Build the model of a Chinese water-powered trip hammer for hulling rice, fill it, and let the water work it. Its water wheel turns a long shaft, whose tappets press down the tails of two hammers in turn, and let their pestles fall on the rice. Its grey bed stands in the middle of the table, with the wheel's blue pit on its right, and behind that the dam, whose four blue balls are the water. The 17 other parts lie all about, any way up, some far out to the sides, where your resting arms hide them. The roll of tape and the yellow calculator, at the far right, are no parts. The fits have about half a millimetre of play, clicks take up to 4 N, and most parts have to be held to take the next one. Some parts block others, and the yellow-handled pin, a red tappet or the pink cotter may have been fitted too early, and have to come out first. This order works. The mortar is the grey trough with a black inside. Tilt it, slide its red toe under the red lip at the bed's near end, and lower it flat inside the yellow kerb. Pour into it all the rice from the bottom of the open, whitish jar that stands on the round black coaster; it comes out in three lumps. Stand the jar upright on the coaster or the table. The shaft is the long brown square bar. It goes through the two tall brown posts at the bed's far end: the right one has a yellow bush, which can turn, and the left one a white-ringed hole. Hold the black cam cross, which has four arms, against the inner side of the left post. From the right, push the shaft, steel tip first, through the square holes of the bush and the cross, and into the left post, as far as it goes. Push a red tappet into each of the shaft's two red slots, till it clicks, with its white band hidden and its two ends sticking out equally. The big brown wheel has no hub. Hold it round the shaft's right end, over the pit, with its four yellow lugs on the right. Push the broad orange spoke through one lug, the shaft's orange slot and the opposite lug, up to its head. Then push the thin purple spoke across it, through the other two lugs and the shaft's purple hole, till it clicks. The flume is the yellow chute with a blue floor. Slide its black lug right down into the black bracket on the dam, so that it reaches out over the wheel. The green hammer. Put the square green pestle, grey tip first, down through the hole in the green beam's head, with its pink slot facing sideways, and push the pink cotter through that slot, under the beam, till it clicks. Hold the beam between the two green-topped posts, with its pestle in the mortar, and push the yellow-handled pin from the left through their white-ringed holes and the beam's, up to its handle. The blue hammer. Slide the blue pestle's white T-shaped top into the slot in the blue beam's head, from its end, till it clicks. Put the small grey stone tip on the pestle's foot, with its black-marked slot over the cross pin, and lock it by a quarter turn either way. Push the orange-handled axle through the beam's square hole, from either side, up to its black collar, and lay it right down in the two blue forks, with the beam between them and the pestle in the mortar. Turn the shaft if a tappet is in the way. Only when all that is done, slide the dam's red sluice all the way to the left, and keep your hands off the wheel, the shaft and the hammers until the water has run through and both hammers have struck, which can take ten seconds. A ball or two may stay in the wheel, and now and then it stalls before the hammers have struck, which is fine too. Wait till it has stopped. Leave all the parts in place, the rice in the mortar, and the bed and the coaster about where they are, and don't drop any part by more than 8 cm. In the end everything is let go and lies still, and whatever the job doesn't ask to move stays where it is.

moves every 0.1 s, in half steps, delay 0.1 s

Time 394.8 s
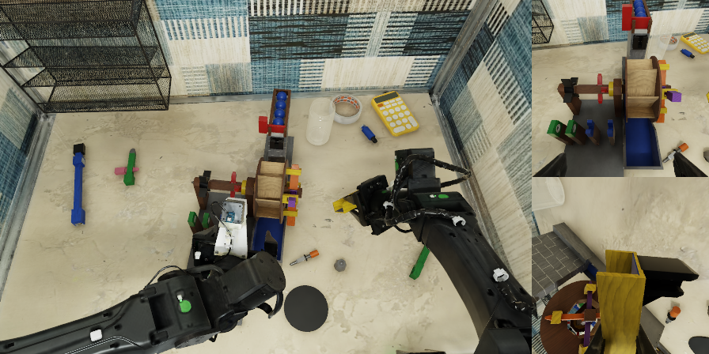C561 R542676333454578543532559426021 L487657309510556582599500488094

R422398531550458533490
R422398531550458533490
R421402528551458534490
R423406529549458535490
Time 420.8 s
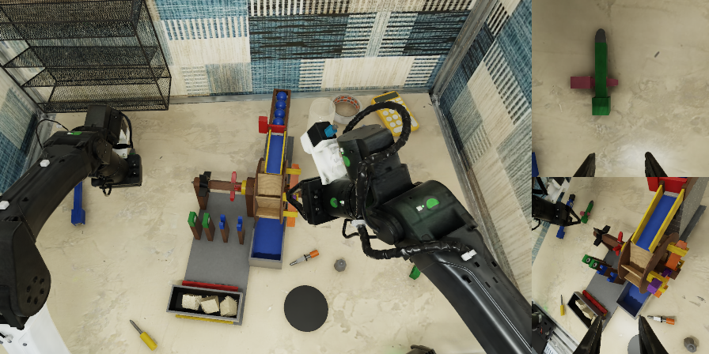C561 R512641320444571542582540541033 L417690355496596527600502508044

R502446505524500509500 L484516515491502495500
R504448506524500509500 L485514512493500495500
R504448506524500509500 L486514510493500495500
R504448506524500509500 L486514508493500495500
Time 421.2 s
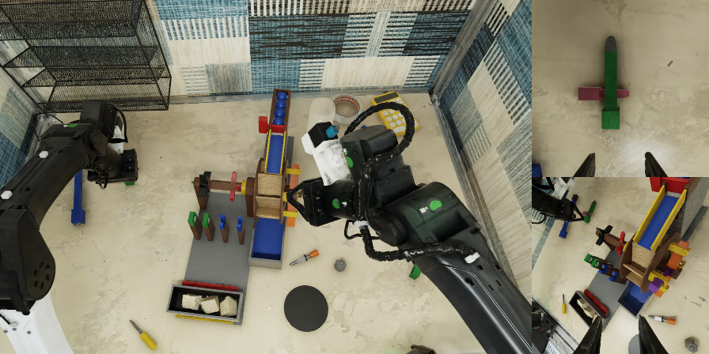C561 R512640320443571542581541542033 L413692358497597524600501508044

R504452506523502508500 L488514508493500495500
R504464508517502506500 L487514506493500495500
R502484507509502503500 L487514506493500495500
R502498507 L490512503495500496500
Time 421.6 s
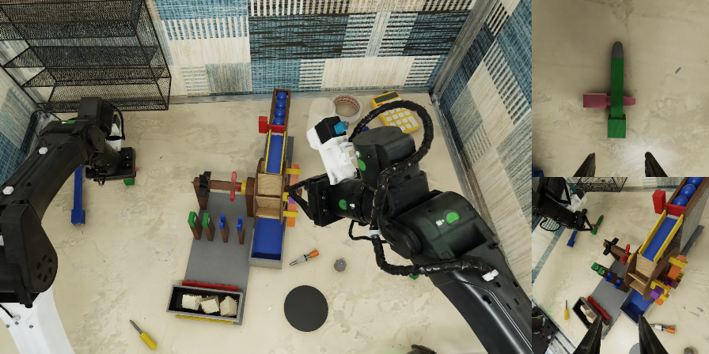C561 R513634320440564549579540546033 L411693360497597523600501509044

R500504504 L496510500495500496500
L499508497
L501508498
R501504503 L501508498
L501508498
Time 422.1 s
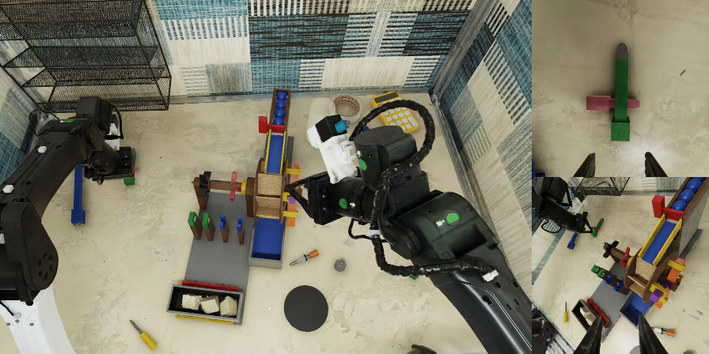C561 R513633320440563550579540546033 L411693360497597523600501510044

L499506497
L499504497
hold
hold
